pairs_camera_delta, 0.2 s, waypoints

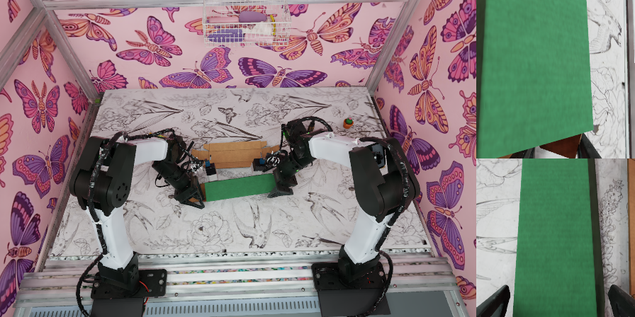R 96 76 934, -57 52 64, -16 -83 53, 91. L -117 137 924, 58 69 43, 11 46 -88, 37. Camera 877, 0 -54 -84

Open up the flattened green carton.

R: position x=-2 y=+5 z=+18 rotation rx=-0.3 ry=+0.4 rz=-0.2 | L: position x=-6 y=+7 z=+2 rotation rx=-0.9 ry=-1.9 rz=+1.4 grip=-7
